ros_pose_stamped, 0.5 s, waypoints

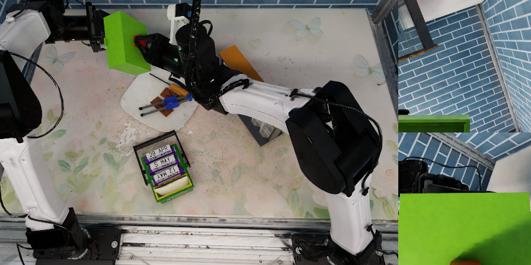R 449 157 206, 58 80 -15, 35 -41 -84, 20. L 515 212 184, 22 -95 -20, 93 15 32, 12. Camera 14 -2 709, 38 3 -93, 3 -100 -3
right_pose: {position: {x: 0.4488, y: 0.1565, z: 0.2057}, orientation: {x: -0.758, y: 0.030, z: -0.363, w: 0.541}}
right_gripper: {position: 0.0198}
left_pose: {position: {x: 0.5151, y: 0.2124, z: 0.1840}, orientation: {x: 0.578, y: 0.517, z: -0.305, w: 0.553}}
left_gripper: {position: 0.0123}

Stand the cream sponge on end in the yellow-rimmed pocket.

right_pose: {position: {x: 0.4137, y: 0.1167, z: 0.2124}, orientation: {x: -0.811, y: -0.001, z: -0.357, w: 0.463}}
right_gripper: {position: 0.0000}
left_pose: {position: {x: 0.5149, y: 0.2139, z: 0.1827}, orientation: {x: 0.578, y: 0.517, z: -0.305, w: 0.553}}
left_gripper: {position: 0.0360}
